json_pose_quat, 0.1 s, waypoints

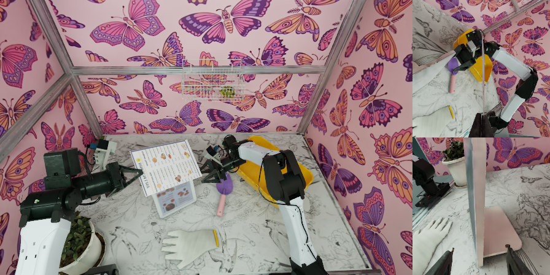R 369 11 122, -33 92 -23, 93 27 -25, 52. L 228 193 351, 53 -77 -35, -22 -53 82, 0. Camera -130 25 852, 70 -4 -71, -4 -100 2
{"right": {"position": [0.369, 0.011, 0.122], "rotation": [0.550, -0.531, -0.576, -0.289], "gripper": 0.052}, "left": {"position": [0.228, 0.193, 0.351], "rotation": [0.484, 0.821, 0.044, 0.299], "gripper": 0.000}}

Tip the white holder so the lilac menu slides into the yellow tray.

{"right": {"position": [0.366, 0.010, 0.116], "rotation": [0.556, -0.535, -0.571, -0.281], "gripper": 0.053}, "left": {"position": [0.240, 0.211, 0.378], "rotation": [0.493, 0.801, 0.230, 0.249]}}
